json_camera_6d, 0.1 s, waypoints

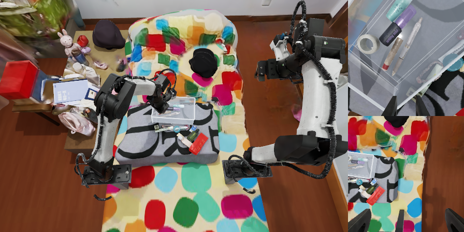R 355 -154 679, -3 2 100, 100 -5 3, 94. L -66 -32 1026, 16 40 90, 65 64 -40, 23. Camera 996, 0 -48 -88
{"right": {"position": [0.355, -0.154, 0.679], "rotation": [-0.050, -0.999, 0.014, 0.998, -0.049, 0.027], "gripper": 0.094}, "left": {"position": [-0.066, -0.032, 1.026], "rotation": [0.742, -0.651, 0.162, 0.652, 0.643, -0.403], "gripper": 0.023}}

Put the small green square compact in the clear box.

{"right": {"position": [0.355, -0.154, 0.679], "rotation": [-0.050, -0.999, 0.014, 0.998, -0.050, 0.027], "gripper": 0.094}, "left": {"position": [-0.077, -0.030, 0.993], "rotation": [0.540, -0.811, 0.226, 0.834, 0.480, -0.271], "gripper": 0.022}}
